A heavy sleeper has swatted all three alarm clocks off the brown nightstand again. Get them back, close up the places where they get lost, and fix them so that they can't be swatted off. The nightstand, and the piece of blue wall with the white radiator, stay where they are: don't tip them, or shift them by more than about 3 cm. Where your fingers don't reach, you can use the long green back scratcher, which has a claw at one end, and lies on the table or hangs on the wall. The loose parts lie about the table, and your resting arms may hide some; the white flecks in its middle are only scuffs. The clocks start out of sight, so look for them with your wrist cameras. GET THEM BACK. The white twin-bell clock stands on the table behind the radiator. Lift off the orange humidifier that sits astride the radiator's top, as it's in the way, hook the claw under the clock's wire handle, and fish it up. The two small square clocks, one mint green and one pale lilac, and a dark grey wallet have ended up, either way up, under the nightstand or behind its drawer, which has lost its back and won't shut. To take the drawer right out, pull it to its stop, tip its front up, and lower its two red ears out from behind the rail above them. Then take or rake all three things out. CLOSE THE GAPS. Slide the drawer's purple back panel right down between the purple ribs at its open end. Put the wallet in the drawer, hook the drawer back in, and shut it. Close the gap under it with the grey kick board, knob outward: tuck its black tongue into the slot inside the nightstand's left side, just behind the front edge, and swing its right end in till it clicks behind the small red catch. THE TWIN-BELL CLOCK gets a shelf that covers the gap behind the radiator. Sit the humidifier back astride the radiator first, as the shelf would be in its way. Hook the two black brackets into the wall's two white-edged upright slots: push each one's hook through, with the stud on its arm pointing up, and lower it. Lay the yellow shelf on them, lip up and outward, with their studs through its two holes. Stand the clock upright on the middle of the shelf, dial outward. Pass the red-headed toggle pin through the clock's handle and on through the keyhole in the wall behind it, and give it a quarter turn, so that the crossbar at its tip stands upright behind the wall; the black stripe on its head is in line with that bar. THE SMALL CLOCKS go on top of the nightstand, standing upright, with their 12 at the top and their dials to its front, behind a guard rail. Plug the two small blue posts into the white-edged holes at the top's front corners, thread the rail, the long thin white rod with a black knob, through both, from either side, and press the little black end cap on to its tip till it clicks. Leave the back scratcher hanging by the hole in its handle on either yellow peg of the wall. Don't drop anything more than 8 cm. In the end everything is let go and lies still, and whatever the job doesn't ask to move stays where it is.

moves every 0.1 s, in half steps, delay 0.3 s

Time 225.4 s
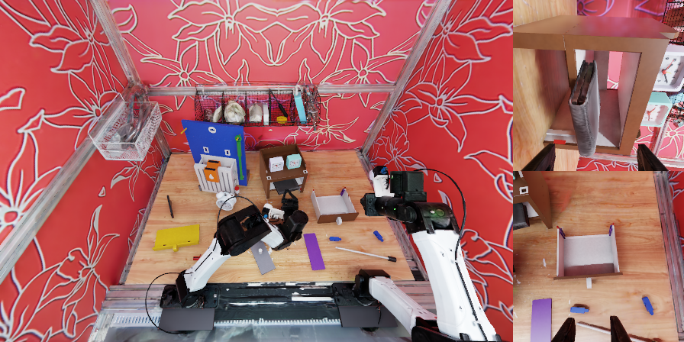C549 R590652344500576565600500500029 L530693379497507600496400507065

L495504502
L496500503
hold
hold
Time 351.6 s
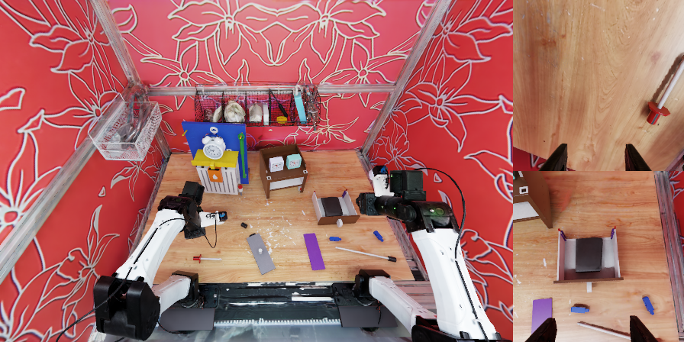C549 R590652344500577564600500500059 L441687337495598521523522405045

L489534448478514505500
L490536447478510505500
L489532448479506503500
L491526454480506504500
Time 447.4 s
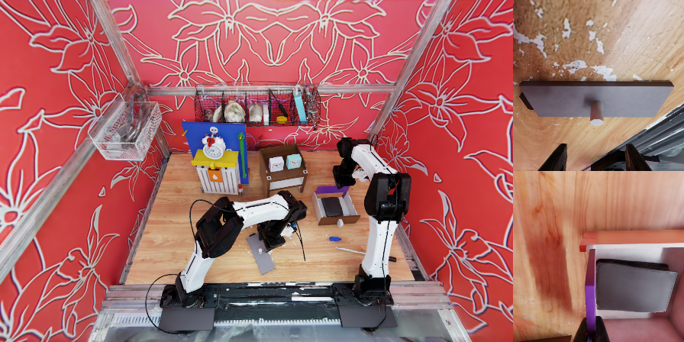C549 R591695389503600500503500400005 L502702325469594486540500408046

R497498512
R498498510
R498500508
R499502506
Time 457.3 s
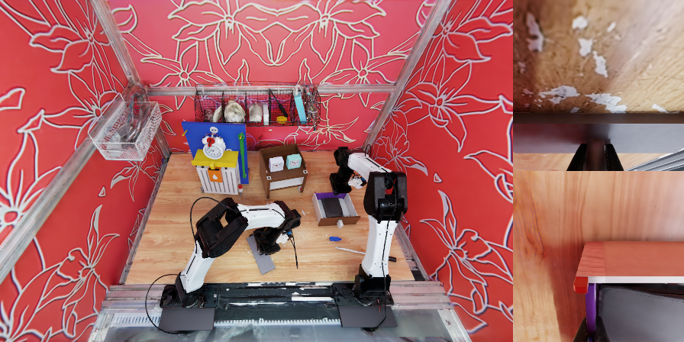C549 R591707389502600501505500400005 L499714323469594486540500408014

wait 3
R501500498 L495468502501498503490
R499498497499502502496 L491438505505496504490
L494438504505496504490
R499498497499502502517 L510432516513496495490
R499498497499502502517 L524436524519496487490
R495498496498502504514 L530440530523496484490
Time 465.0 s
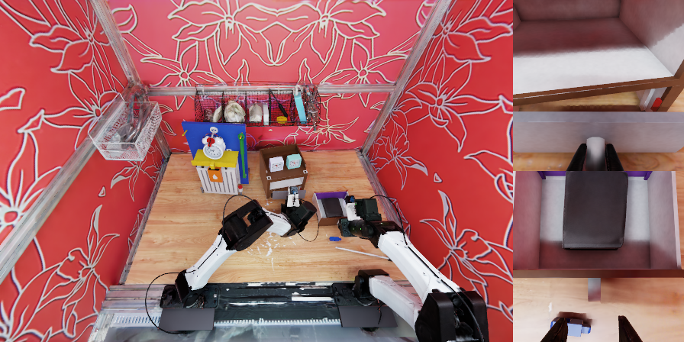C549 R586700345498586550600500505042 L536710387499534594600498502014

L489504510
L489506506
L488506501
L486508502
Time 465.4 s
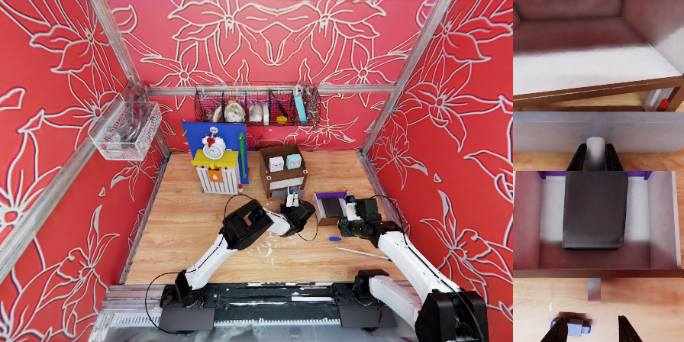C549 R586700345498586550600500505042 L535711388498533594600499502014

L485508504
L484506506
L481506507
L480506506
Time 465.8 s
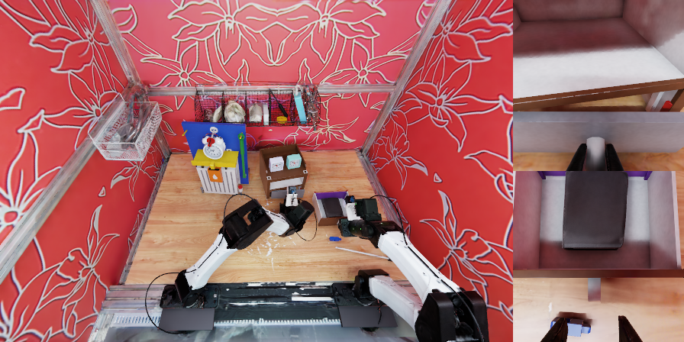C549 R586700345498586550600500505042 L535711389499533595600499502014

L480506504
L480506504
L480506504
L480506504
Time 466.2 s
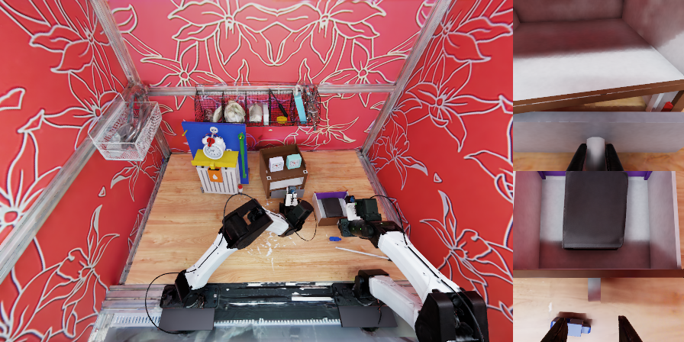C549 R586700345498586550600500505042 L534711389500532595600499501014

L480506504
L482504505
L482506505
L482506505
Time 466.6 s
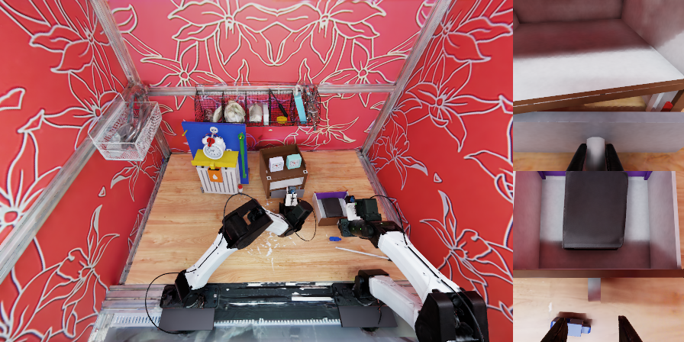C549 R586700345498586550600500505042 L534711389500532595600499500014

L483506503497494501490
L485506504498494504490
L485506504499494502490
L485506504499494502490
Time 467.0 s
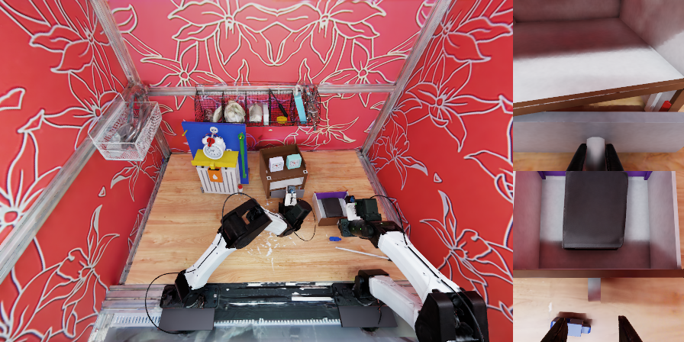C549 R586700345498586550600500505042 L534711389502533594600498498014

L485504504499494502490
L487504505499494502490
L487504505499494502490
L487504505499494502490
L487504505499494502490
L487504505501494503490
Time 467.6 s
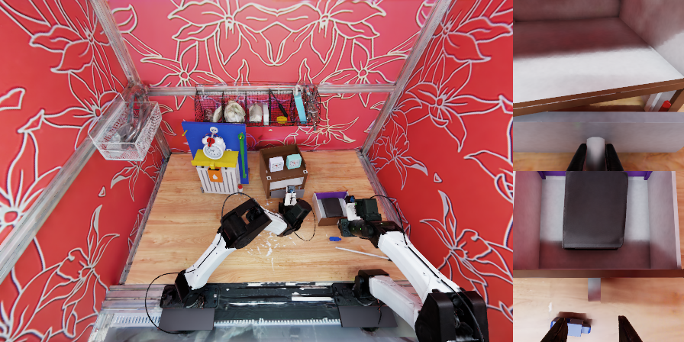C549 R586700345498586550600500505042 L534711389503534594600498498014

L487506505501494503490
L487504505501494503490
L487504505501494503490
L485504504501494503490
L482504505501494503490
L482504505501494503490
L480504506501494503490
L480506506501494503490
L480506506501494503490
L480506506501494503490
L480508506500494504490
L480508506500492504490
L480508506500492504490
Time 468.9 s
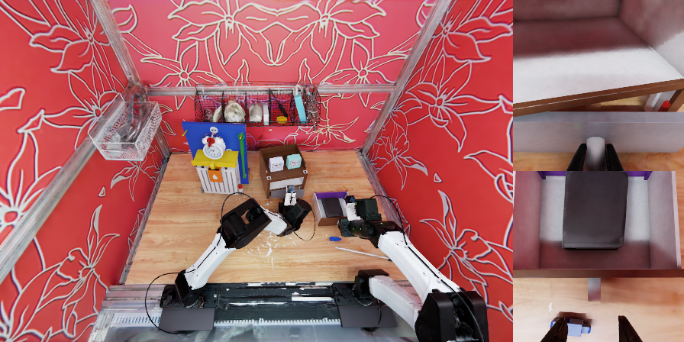C549 R586700345498586550600500505042 L534711389503534594600498498014

L480506506500492504490
L480506506501492503490
L480506506501492503490
L480506506501492503490
L480506506501492503490
L480506506501492503490
L480506506501492503490
L487504505501492503490
L494504504501494503490
L499504506501492503490
L506502505501494503490
L525502498
L529500498
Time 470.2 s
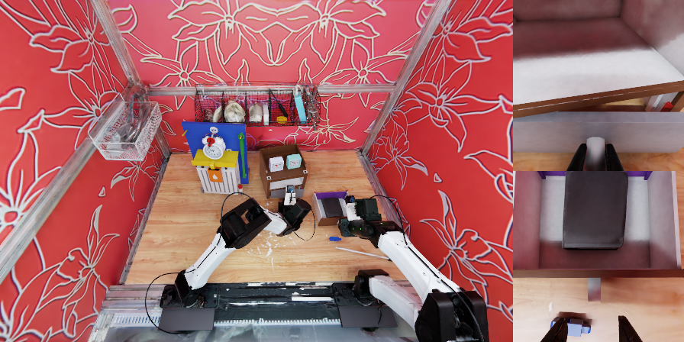C549 R586700345498586550600500505042 L533711390501534594600498499014

L530502492
L532502484
L532502480504504502490
L532502480504504502490
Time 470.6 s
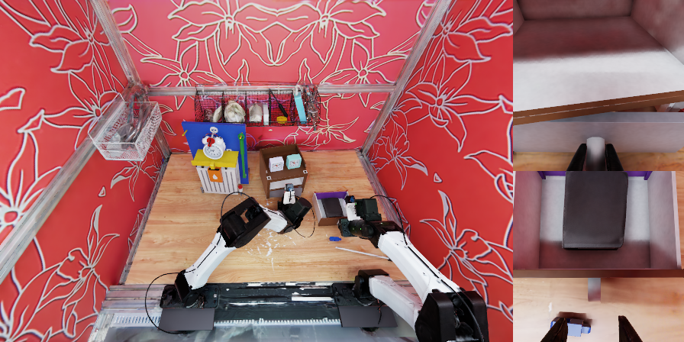C549 R586700345498586550600500505042 L532711391498536593600498503014

L532502480504504502490
L532502480505504503490
L532502480505506503490
L532502480505506503490
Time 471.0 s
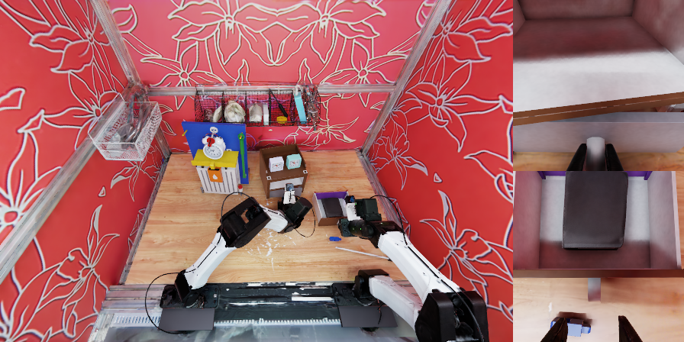C549 R586700345498586550600500505042 L532711391497536593600498503014

L532502480505506503490
L531502481504506502490
L526502486502506501490
L524502487500508500490
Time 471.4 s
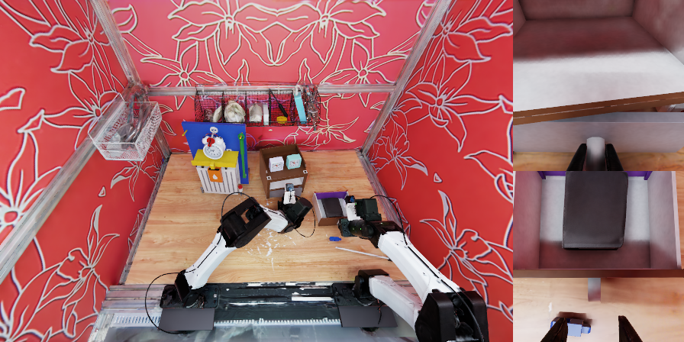C549 R586700345498586550600500505042 L532711391497535594600499504014

L524502487500508500490
L524502487498508499490
L524502487498508499490
L522502486498508499490
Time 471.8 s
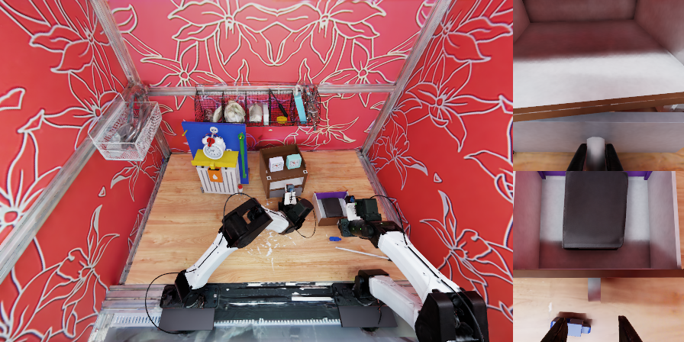C549 R586700345498586550600500505042 L532711391495533594600499506014

L521500488498508499490
L519502489498508499490
L519502489498508499490
L519502489498508499490
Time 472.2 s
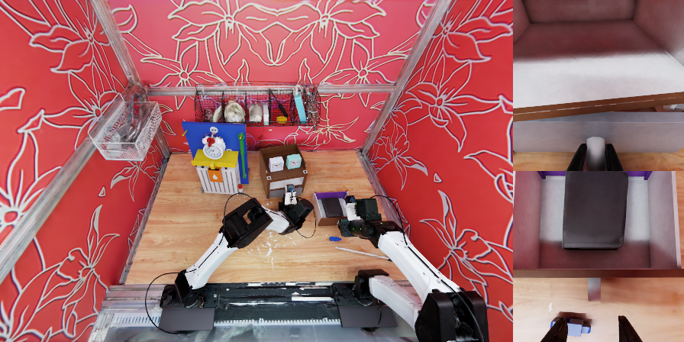C549 R586700345498586550600500505042 L533711391494532594600499506014

L519502489498508499490
L517502488498508499490
L516502490496506498490
L516502490496506498490
L516502490497506496490
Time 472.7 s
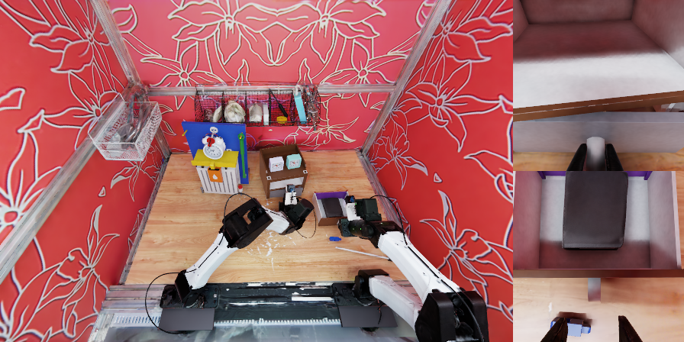C549 R586700345498586550600500505042 L533711391495532594600500505014

L514502489497506496490
L514502489497506496490
L514502489497506496490
L514502489497506496490
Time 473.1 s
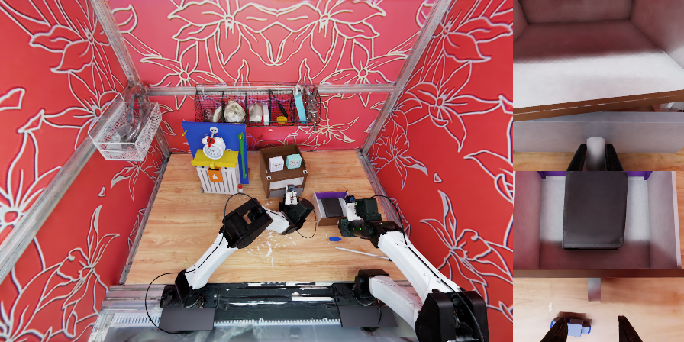C549 R586700345498586550600500505042 L533711391495532594600500505014

L514502489497506496490
L514502489497506496490
L514502489497506496490
L510504487497508496490
L508506484495512496490
L502508486495512496490
L497506488495510497490
L493506490492508498490
L492506494492506498490
L490506498492506498490
L489506499492504498490
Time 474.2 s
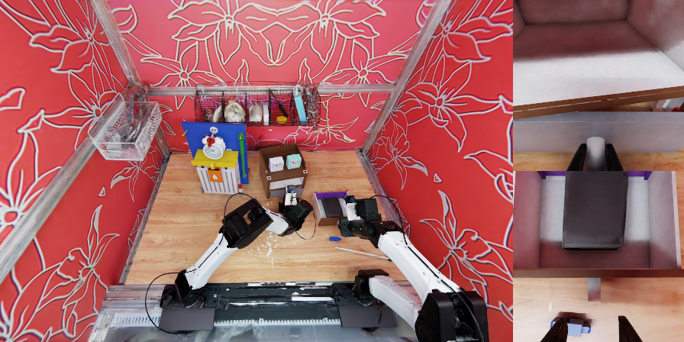C549 R586700345498586550600500505042 L533711390498531595600499503014

L488506501492504498490
L486504502492504498490
L486506502492504498490
L486506502492504498490
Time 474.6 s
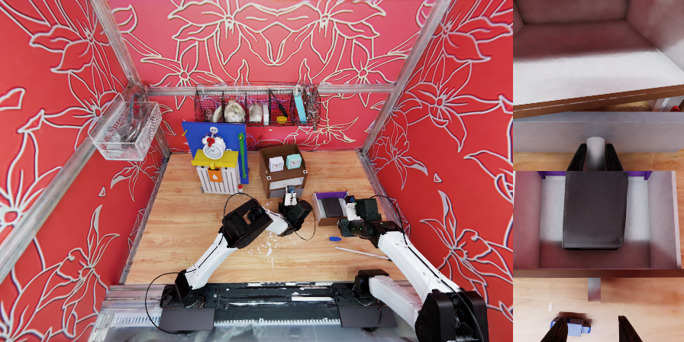C549 R586700345498586550600500505042 L533711390498531595600499502014

L486506502492504498490
L486504502492504498490
L486504502492504498490
L487506505494502499490
L486506507
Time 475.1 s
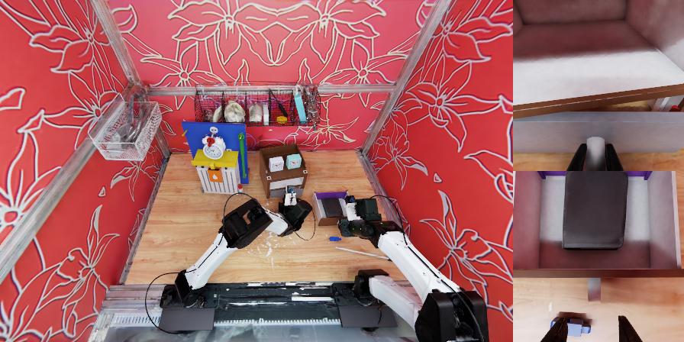C549 R586700345498586550600500505042 L533711390499532595600499501014

L488506507
L488506507
L491504505
L494504504
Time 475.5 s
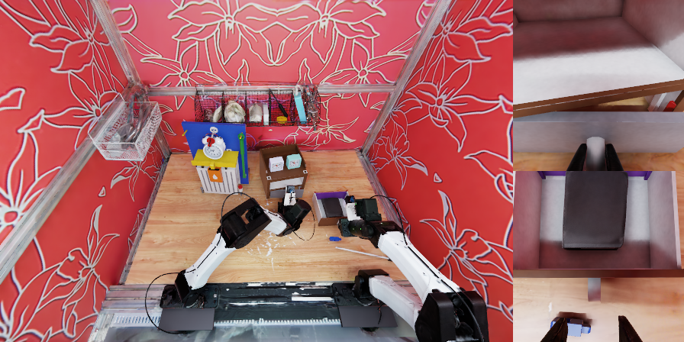C549 R586700345498586550600500505042 L533711389502534594600499498014

L494504504
L494504504
L494504504
L494504504
L494504504
L494504504
L494504504
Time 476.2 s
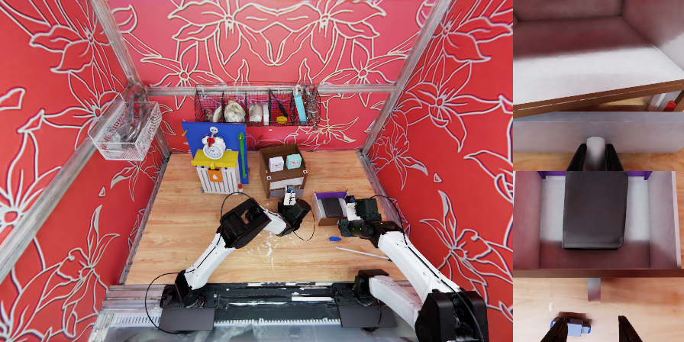C549 R586700345498586550600500505042 L533711389502534594600499498014

L495504502
L495504502
L494504504
L492504503
L491504505
L489504504
L491504505
L492506503
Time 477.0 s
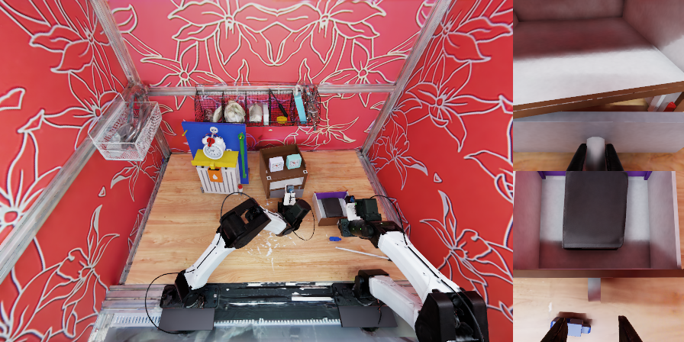C549 R586700345498586550600500505042 L533711389502534594600498499014

L496506500
L497506501
L496506500
L496506500
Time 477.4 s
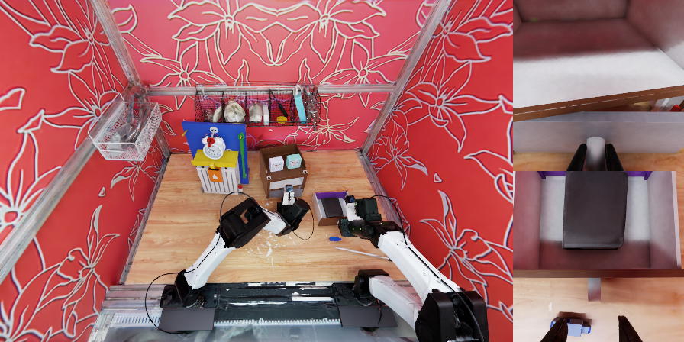C549 R586700345498586550600500505042 L532711390502534594600497499014

L497506501
L497506501
L497506501
L497506501
L497506501
L497506501
L497504501
L498504504498494504490
L498502504499488506490
L498502508499484506490
L499502511502480505490
L499502513503478504490
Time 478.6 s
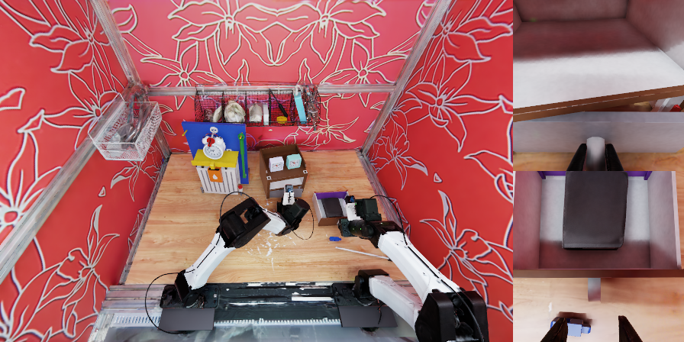C549 R586700345498586550600500505042 L532711390501534594600497499014

L499500513503476504490
L500500513503478504490
L501500512503478504490
L501500507503484504490
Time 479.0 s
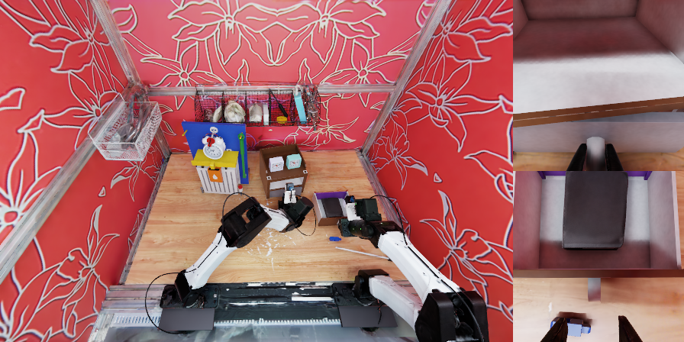C549 R586700345498586550600500505042 L532711392493536593600499508014

L501500503503490504490
L502498501503494504490
L503498499505496503490
L503498499505496503490
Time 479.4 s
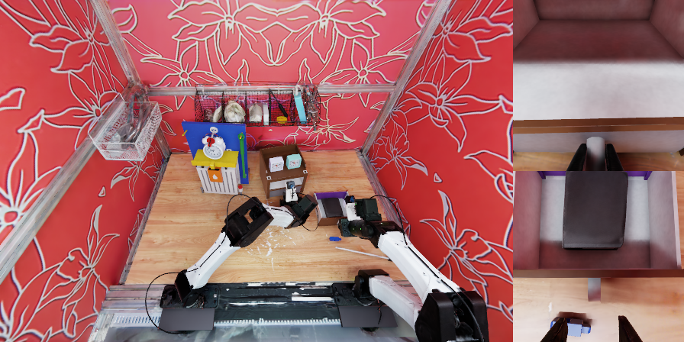C549 R586700345498586550600500505042 L532711394485536592599499517014

L503498499505496503490
L503498499505496503490
hold
L503498499
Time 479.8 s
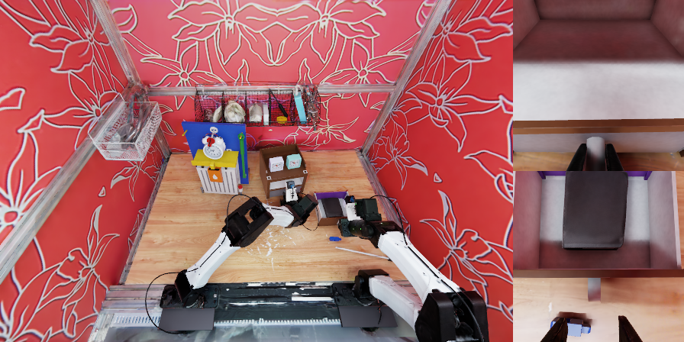C549 R586700345498586550600500505042 L532711394484536592598499517014

hold
L503498499
hold
hold
